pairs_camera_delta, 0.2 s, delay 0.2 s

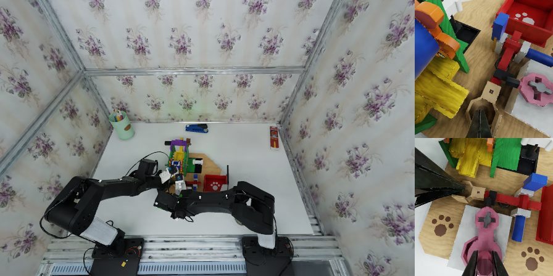R -109 270 828, -8 6 99, 98 -16 9, 14. L -169 225 906, 66 19 73, 44 69 -58, 0. Camera 887, 0 -64 -77

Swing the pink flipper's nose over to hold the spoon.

R: position x=-7 y=-1 z=+1 rotation rx=-0.1 ry=+6.2 rz=+9.5 grip=-14 | L: position x=-10 y=+17 z=+4 rotation rx=-3.9 ry=-2.5 rz=+0.9
